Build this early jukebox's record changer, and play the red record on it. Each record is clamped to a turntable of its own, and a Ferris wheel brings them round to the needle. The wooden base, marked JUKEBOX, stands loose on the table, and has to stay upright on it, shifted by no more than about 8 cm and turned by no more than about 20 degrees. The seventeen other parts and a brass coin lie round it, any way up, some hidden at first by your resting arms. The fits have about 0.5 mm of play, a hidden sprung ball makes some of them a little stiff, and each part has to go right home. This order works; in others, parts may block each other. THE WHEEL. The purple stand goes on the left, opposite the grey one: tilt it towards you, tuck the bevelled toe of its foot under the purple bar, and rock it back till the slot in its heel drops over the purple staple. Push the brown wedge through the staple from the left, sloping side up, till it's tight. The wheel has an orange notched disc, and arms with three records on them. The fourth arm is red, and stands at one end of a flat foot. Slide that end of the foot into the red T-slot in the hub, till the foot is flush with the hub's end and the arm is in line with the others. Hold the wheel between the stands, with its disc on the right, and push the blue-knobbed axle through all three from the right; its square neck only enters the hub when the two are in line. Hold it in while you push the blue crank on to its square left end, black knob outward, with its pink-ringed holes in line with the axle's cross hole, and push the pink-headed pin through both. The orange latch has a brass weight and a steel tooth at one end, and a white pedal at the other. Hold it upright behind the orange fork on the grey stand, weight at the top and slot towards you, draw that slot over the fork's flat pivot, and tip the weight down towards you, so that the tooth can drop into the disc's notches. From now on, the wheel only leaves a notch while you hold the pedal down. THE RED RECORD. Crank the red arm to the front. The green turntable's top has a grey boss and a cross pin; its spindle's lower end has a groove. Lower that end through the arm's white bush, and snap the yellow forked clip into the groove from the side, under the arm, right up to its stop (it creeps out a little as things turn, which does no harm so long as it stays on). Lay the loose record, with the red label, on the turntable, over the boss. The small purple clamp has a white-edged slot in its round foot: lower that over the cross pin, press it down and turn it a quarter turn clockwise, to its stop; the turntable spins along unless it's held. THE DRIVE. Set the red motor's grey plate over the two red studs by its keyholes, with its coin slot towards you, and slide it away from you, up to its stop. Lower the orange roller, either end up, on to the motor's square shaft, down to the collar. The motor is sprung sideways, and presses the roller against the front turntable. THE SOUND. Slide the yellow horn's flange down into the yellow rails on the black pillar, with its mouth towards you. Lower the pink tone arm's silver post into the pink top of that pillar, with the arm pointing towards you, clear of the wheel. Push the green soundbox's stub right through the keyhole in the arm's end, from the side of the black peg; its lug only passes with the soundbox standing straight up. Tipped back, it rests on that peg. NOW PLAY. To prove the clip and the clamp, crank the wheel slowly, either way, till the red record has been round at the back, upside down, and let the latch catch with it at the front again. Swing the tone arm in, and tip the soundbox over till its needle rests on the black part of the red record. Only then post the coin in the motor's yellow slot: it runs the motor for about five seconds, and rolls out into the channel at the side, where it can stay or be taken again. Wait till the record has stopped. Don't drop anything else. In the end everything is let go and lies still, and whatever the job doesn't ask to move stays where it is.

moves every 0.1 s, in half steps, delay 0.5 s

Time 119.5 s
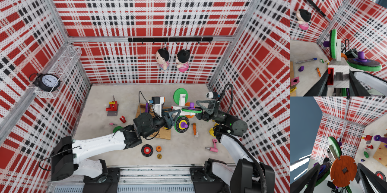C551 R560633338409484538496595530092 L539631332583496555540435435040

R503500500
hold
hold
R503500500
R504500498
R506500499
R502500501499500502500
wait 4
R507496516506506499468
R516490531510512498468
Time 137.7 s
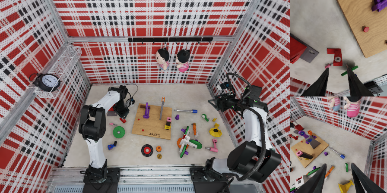C551 R603655365459557572587501549061 L460703367500600499570500429046

L500530503
L500530503
L500526503
L500518503
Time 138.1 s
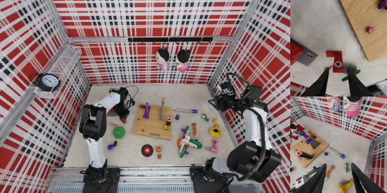C551 R603655365459557572587501549061 L460707367500600500570500429046

L499514502
L500512500
L498512499
L500512497
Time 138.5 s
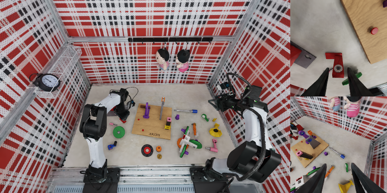C551 R603655365459557572587501549061 L460710367500600500570500429046

L498510499
L500508500
L502504501
hold
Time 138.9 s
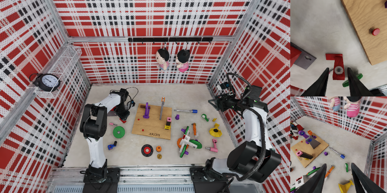C551 R603655365459557572587501549061 L460711368500600501570501429046

hold
hold
L498500499499500502460
L498500499499500502460
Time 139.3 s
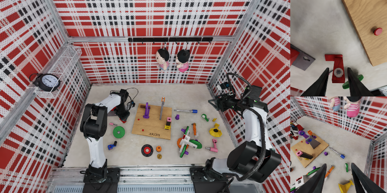C551 R603655365459557572587501549061 L460712367500600501570501429046

L498500499499500502475
L498500499499500502478
L500500500499500502477
L498500499499500502477
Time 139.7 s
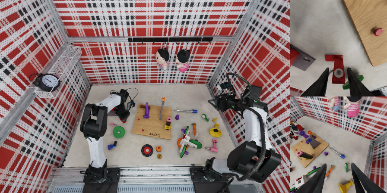C551 R603655365459557572587501549061 L460712368500600501570501429025

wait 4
R484504492492500501460 L500496500
R468508482485500503460 L500490500
R447514464473502504477 L498484499
R434516451465504505500 L498478499
R444516454466506506500 L502476501
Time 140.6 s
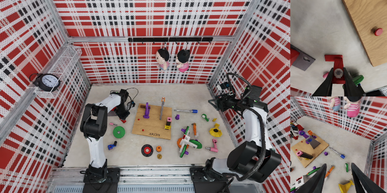C551 R603655365459557572587501549061 L460712368500600501570501429023

R447520451462508505500 L505470507507502498490
R447522448459510505500 L508466506507502498490
R452518455463508504500 L506464508507502498490
R450512451463510504500 L515460504514508496490
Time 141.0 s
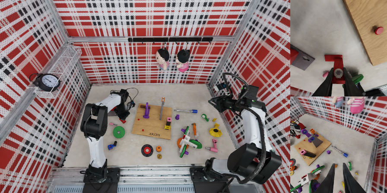C551 R598656363458562567587505549020 L459712367499600499570500429023

R448512450462510502500 L523458498518514494490
R452508455466510503500 L522460495519516492490
R450508454466510503500 L535456490525524489490
R450508451463512504500 L543456489530532486490
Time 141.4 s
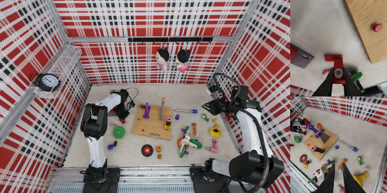C551 R587659355457572555587516547020 L459711366498600497570499429023

R453504456467510502500 L542462490529530487490
R450504454466510503500 L549460491531534484490
R447508454463512504500 L555460493535536482490
R453508459467510502500 L549462494532532483490
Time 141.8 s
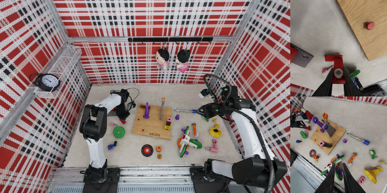C551 R578662347456580541587525543020 L460709364499600499566500425023

R449510458465512502500 L553458492534534481490
R446512455462512502500 L556456495535536480490
R450510464465510502500 L551460495531534481490
R447512461462510502500 L556458492534536481490
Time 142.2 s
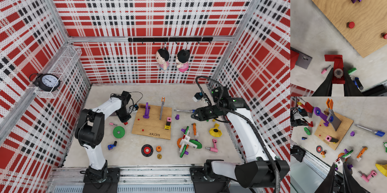C551 R567664339455586525587534536020 L465706359503600508553505415023

R443512459459512503500 L559458492535538480490
R447510461463510504500 L554460491532534480490
R442508457461510504500 L556456492533536478490
R437508453459510505500 L560454493536538478490
